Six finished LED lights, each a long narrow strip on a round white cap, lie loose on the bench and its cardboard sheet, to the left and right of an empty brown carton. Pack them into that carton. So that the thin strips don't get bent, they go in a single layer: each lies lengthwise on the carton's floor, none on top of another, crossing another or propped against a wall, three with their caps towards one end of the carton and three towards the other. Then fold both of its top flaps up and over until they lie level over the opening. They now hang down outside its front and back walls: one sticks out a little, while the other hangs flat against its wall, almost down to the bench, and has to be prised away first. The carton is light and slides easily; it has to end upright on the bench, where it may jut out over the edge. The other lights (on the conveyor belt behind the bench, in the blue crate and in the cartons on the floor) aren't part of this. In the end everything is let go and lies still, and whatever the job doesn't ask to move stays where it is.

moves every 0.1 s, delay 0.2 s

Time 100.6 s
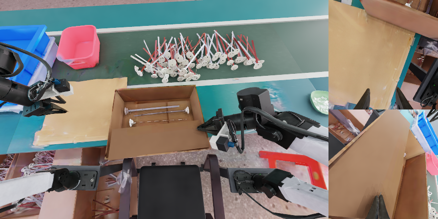C568 R531616276416555497458440568000 L406602295523597510537501407035

R501508502497502497500
R501507501497502498500
R501507501497501498500
R501506501497501498500
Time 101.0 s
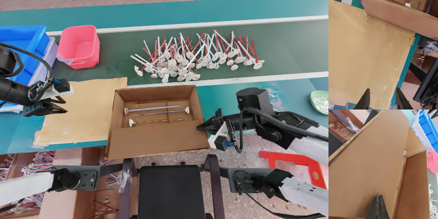C568 R531617277417556498458441569000 L406602295523597510537501407035

R500504501
hold
hold
hold
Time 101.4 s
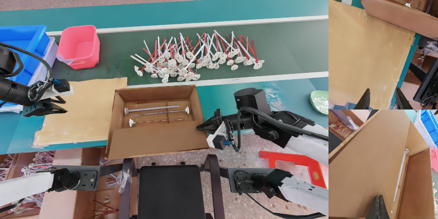C568 R531619277418557497458444571000 L406602295523597510537501407035

hold
hold
R500498501
R500498501
